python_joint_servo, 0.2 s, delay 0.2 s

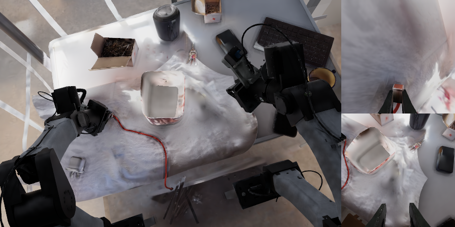R joints -3 58 56 -53 -19 -23, 262 -208 211, 55 30 -78, 45 -89 -2, 34. L joints -3 106 57 -18 22 -48, 380 170 18, 32 -39 -86, 57 -65 50, 14. Camera 22 0 859, 33 -4 -94, -30 -95 -7
right.servo_j([-0.050, 1.009, 0.975, -0.929, -0.328, -0.408])
right.gripper.move(0.034)
left.servo_j([-0.047, 1.856, 0.987, -0.322, 0.382, -0.836])
left.gripper.move(0.014)

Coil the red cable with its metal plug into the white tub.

left.servo_j([-0.099, 1.623, 0.987, -0.472, 0.327, -0.822])
left.gripper.move(0.000)
